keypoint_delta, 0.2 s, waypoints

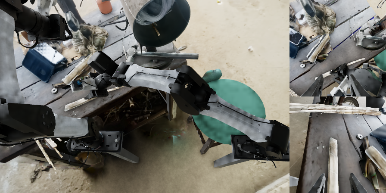R -354 644 335, -86 49 -16, -32 -27 91, 42. L -330 402 423, 4 89 46, 100 -1 -7, 44. Camera 708, -14 90 42, 99 15 0

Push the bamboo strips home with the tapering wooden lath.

R499496500502502496499499504 L500500500505500500496500500
